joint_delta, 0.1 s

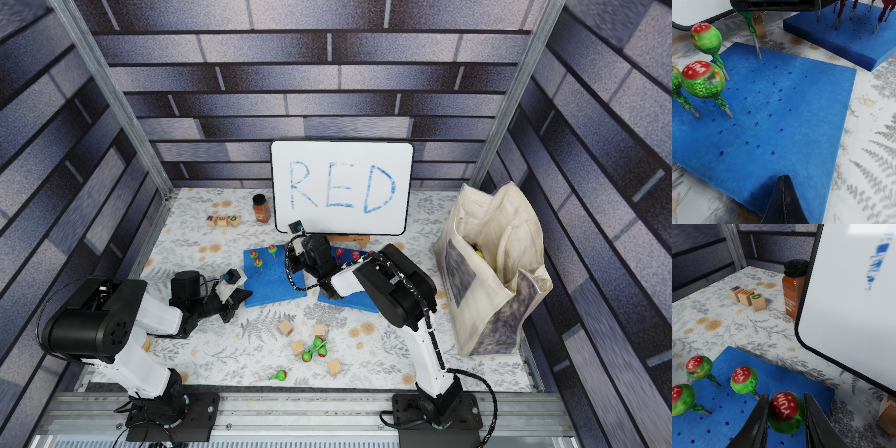R joints 42 121 62 40 1 7, 422 67 89, 71 61 -35, 62 -78 -11, 27. L joints -3 94 15 38 41 32, 293 181 30, 54 -67 -50, -79 -61 -5, 0. Camera -142 -76 873, 64 0 -77, 0 -100 0

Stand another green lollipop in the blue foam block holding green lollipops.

R498511499576498502473 L498501497465493497500
